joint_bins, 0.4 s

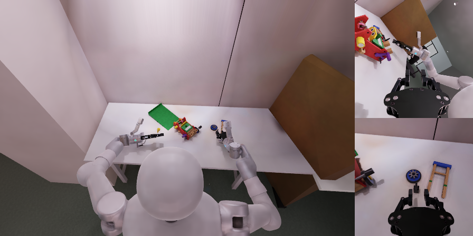R joints 21 46 -24 -95 55 36 -13, 595 -299 73, 86 14 -50, 16 -99 0, 26. L joints -63 40 91 -49 -108 27 -77, 513 115 145, 13 -98 14, -54 5 84, 25. Camera -122 -31 1109, 63 4 -78, 4 -100 -1

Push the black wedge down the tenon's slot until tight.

137 112 122 140 121 127 115 92 128 128 128 128 128 128 128 99
